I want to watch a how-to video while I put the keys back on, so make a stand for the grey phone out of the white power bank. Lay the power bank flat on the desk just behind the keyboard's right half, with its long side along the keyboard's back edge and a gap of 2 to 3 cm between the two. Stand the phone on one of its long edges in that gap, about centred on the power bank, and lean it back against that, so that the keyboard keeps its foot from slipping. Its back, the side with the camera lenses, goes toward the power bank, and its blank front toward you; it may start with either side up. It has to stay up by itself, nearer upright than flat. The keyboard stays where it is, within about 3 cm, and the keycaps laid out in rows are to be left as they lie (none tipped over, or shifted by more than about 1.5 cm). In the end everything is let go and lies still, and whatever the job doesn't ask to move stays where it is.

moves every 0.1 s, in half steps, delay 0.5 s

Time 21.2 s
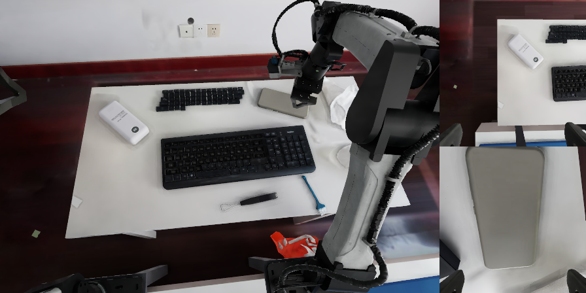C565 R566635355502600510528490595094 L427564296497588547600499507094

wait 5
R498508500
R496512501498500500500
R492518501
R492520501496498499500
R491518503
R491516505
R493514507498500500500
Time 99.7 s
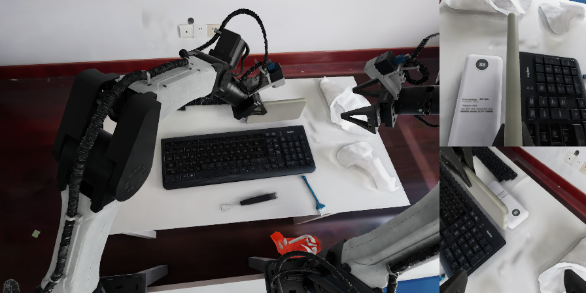C565 R585612332436565541554501584089 L538628335575566500514485402011

L504510501
L504512499
L505518497
L505520497
L502518498
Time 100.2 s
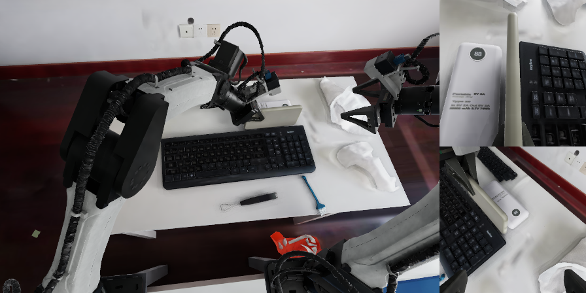C565 R585612332436565541554501584089 L538635334575566499514483402011

L502514498
L500508500
L500506500
L500506500
L500506500
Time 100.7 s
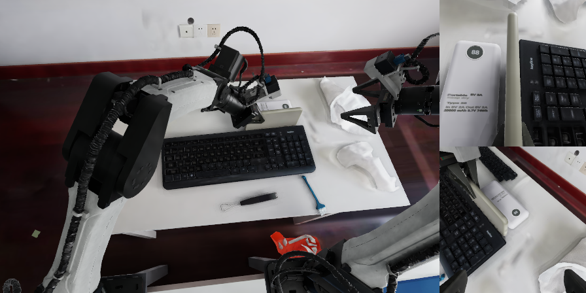C565 R585612332436565541554501584089 L538637334576566500513484402011

L500506500
L500506500
L500506500
L500506500
L500506500
L498506500
L498506500
L498506500
L498506500
L498504498
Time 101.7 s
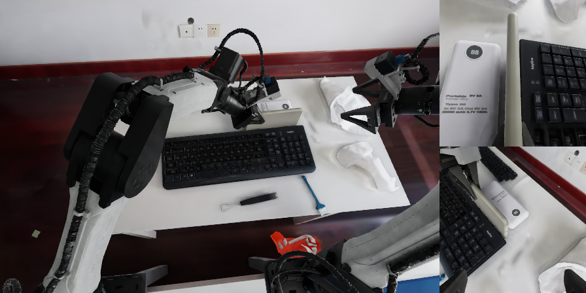C565 R585612332436565541554501584089 L539638334576565500513485402011

L498504498
L498504500
L498504500
L496504499
L496504499
L498504500
L498504500
L498504500
L496504499
L496504499
L496504499
L496504499494500501490
L496502501486500500490
L495502503480500499490
L493502505476498500490
L490502500474500500490
L486502498472500500490
L482502497476498500490
L481502495477498503490
L481502495481498503490
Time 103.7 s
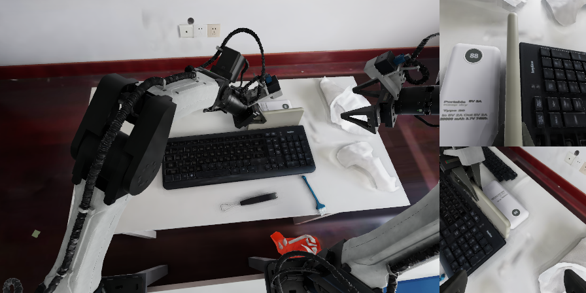C565 R585612332436565541554501584089 L541638334577563497512480403011

L481502495485498504490
L481502493488498502490
L481502493488498502490
L481502495488498502490
L483502493488498502490
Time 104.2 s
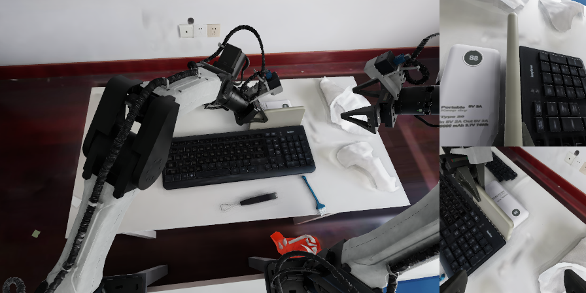C565 R585612332436565541554501584089 L541638335578562492511473404011

L481502493488500502490
L481502495488500502490
L482502495490500502490
L483502493490500502490
L483502493490498502490
L481502493490498502490
L481502493490498502490
L481502493490498502490
L481502493490498502490
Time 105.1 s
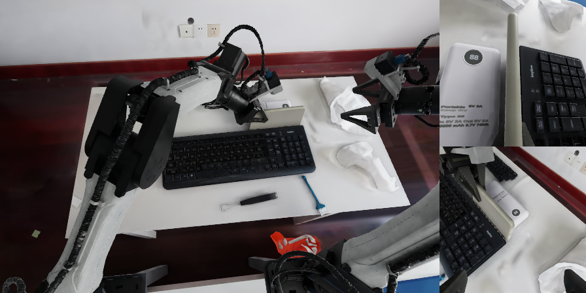C565 R585612332436565541554501584089 L541638335578562491512472405011

L481502493490498502490
L483502493490500502490
L487502494491500503490
L491502495493500503490
L497500495
L497500495
L497500495
L497500495
L497500495
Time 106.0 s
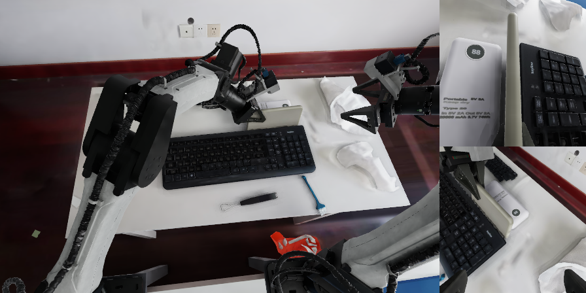C565 R585612332436565541554501584089 L540638335578562490512469406011

L497500495
L497500495498500502514
L497500495498500502507
L497500495498500502505
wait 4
L499490506502500502508
L500482510502500502508
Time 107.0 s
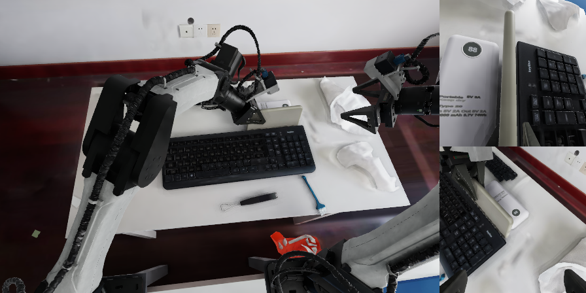C565 R585612332436565541554501584089 L539639334578561488512467406018

L500474516502500500516
L501472522504500501512
L499478522504500501518
L497484518504500501512
L494492513502502500518
L490490513502502502513
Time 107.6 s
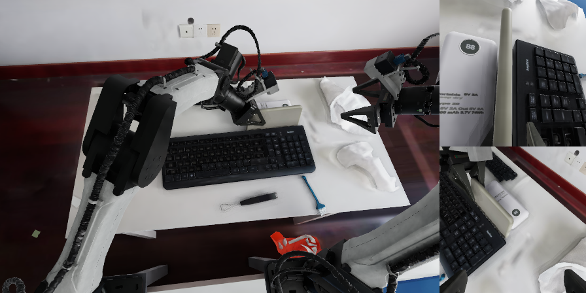C565 R585612332436565541554501584089 L539637334577562487512465407030

L487480516502502500518
L483472516502502500512
L472462510506502501511
L463456505510504501505
L451442501516504502505
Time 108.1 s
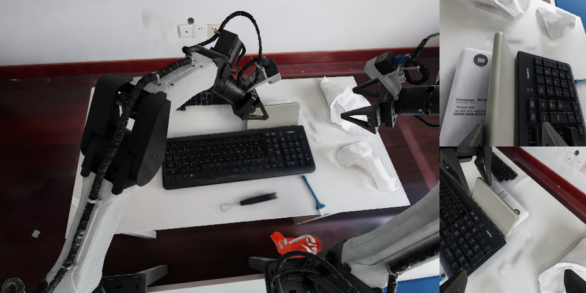C565 R585612332436565541554501584089 L538631337578562489513466407059

L444420496522504501500
L444406496526504500500
L452404499530504500500
L464424501526502500500
L472450498522502503500
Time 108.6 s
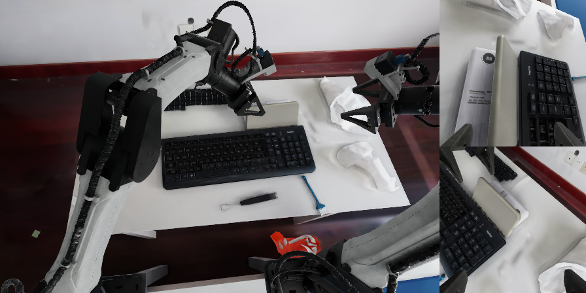C565 R585612332436565541554501584089 L533628339577563489514466407076

L482472499516502504500
L490480502514502504500
L491480505514500504500
L491480505512500504500
L491478505512500504500
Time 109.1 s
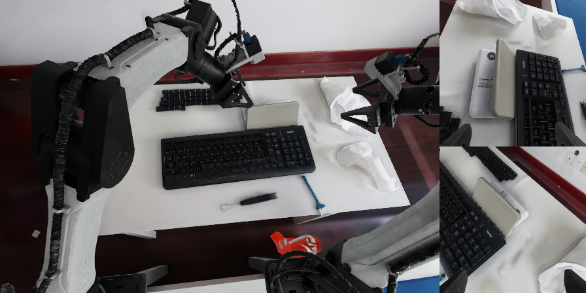C565 R585612332436565541554501584089 L525615338578563494513474404077

L493476505512500504500
L493476507512500504500
L493476507512500502500
L493474507514500502500
L495474509514500502500
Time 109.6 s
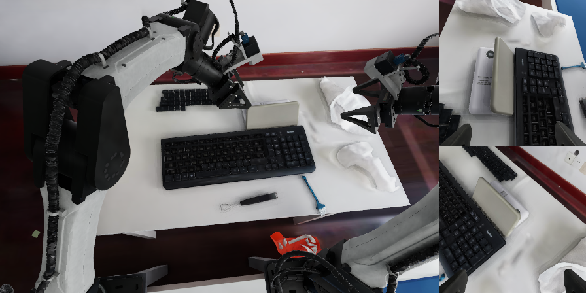C565 R585612332436565541554501584089 L524615338577563494512475404077

L495474507514500502500
L495476507512500502500
L493476507512500502500
L495476507512500502500
L495476507512500502500
L495474507512500502500
L495474507512500502500
L495474509514500502500
L495474507514500502500
L495474507512500502500
L495476507512500502500
L495474507512500502500
L495476507512498502500
L495474507512500502500
L495476507512500502500
L495474507512500502500
L495474509514500502500
L495474509514500502500
L495474509514500502500
L495474509512498502500
L495474509512498502500
L495476507512498502500
L495478505510500501500
L495480505510500501500
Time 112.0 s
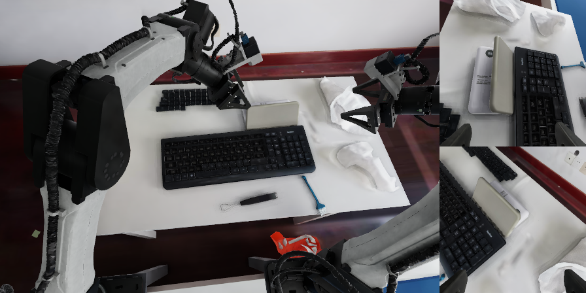C565 R585612332436565541554501584089 L523616337577563493512475404077

L495480505510500501500
L495480505508500501500
L495480505508498501500
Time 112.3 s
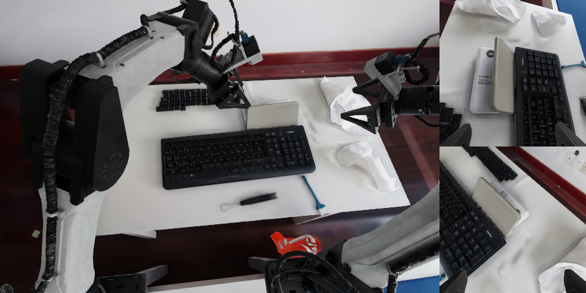C565 R585612332436565541554501584089 L523615337577564494512477403077

done
